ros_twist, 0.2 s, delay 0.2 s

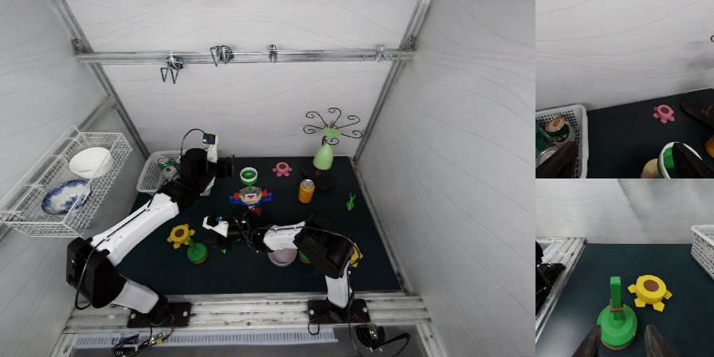R 221 155 142, 2 96 -27, 100 -2 -2, 38. L 441 100 336, 94 -24 -26, -25 -97 -1, 83. Camera -135 -60 882, 65 -1 -76, -2 -100 0

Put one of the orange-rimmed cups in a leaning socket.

right_twist: {linear: {x: 0.006, y: 0.005, z: 0.000}, angular: {x: 0.00, y: -0.02, z: -0.02}}
right_gripper: {position: 0.038}
left_twist: {linear: {x: 0.000, y: 0.000, z: 0.000}, angular: {x: 0.00, y: 0.00, z: 0.00}}
left_gripper: {position: 0.085}
